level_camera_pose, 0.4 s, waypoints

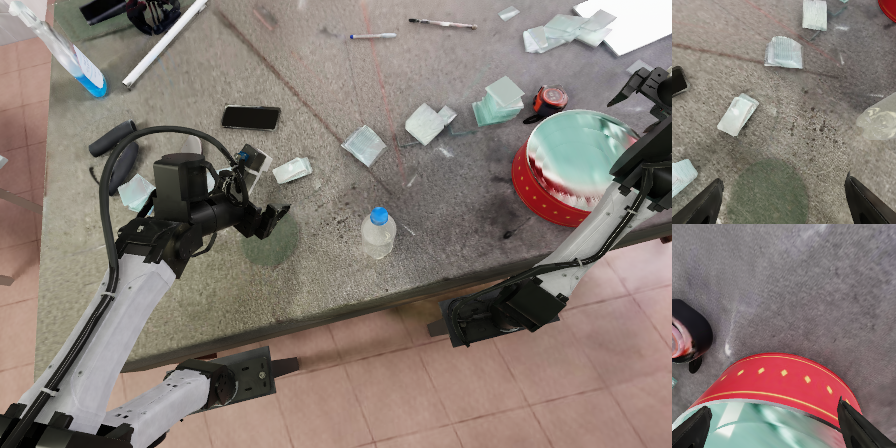R 571 668 466, -9 98 19, 76 19 -62, 88. L -181 589 272, 48 69 54, 77 -3 -64, 84. Camera 776, -8 94 34, 100 9 0
R643667366491598519576519438088 L455647318548569554577497436084

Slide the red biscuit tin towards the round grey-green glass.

R653665355494598519542520412088 L480638301554560559574499433084
